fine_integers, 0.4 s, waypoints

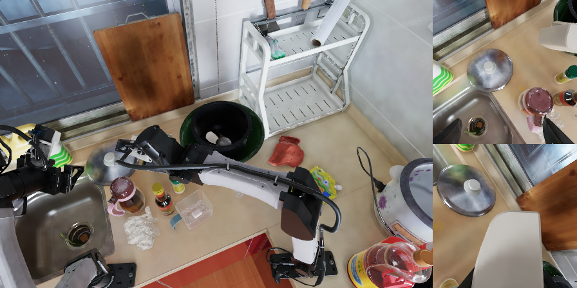R 309 134 243, 66 50 -56, 74 -32 59, 50. L 219 326 311, 68 -20 -71, -30 -95 -3, 77. Camera -112 -47 875, 55 -2 -83, -5 -100 -1
30914,13440,24255,20477,17860,14439,4959,21856,32589,31129,27841,-4471,11589,7746

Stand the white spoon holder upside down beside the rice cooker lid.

33055,15157,20813,25719,15213,12875,4379,21786,32342,30505,27593,-4521,11369,7824
